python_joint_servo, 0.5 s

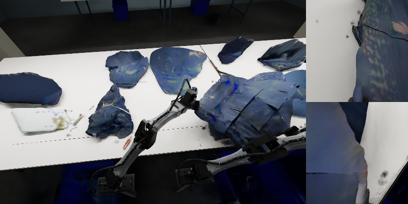R joints -85 141 136 -53 -33 -14, 150 -805 142, 59 -39 -70, -76 -57 -32, 9. L joints -53 147 140 -25 6 -25, 411 -333 150, 43 -72 -54, -62 -67 41, 9. Camera -123 9 882, 62 -4 -78, -9 -100 -2
right.servo_j([-1.476, 2.455, 2.378, -0.928, -0.584, -0.249])
right.gripper.move(0.009)
left.servo_j([-0.918, 2.572, 2.435, -0.436, 0.101, -0.442])
left.gripper.move(0.009)

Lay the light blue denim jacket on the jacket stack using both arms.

right.servo_j([-1.466, 2.554, 2.479, -1.021, -0.636, -0.244])
right.gripper.move(0.000)
left.servo_j([-0.904, 2.663, 2.476, -0.440, 0.207, -0.485])
left.gripper.move(0.000)
